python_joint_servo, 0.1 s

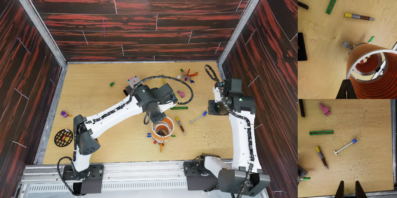R joints -10 66 72 -74 -2 -6, 238 -340 230, 37 -3 -93, -6 -100 1, 16. L joints -60 114 118 -79 0 2, 215 -70 209, 12 -23 -97, -89 -47 -1, 4. Camera -108 -8 936, 50 -3 -86, -3 -100 1
right.servo_j([-0.168, 1.145, 1.260, -1.298, -0.041, -0.100])
right.gripper.move(0.016)
left.servo_j([-1.055, 1.994, 2.064, -1.373, -0.002, 0.032])
left.gripper.move(0.004)

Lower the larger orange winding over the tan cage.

left.servo_j([-1.058, 1.977, 2.020, -1.331, -0.012, 0.018])
left.gripper.move(0.000)
